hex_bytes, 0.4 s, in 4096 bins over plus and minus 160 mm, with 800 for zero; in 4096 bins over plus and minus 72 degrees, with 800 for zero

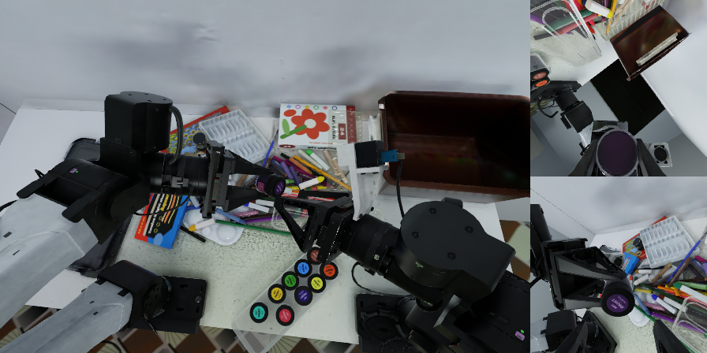R 24 360 104, -76 34 56, 60 71 38, 59. L -22 372 138, 92 39 3, 21 -57 80, 33. Camera 557, -5 93 37, 100 5 0

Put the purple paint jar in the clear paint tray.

8088047FB8028048055E28088047F4800800800B84
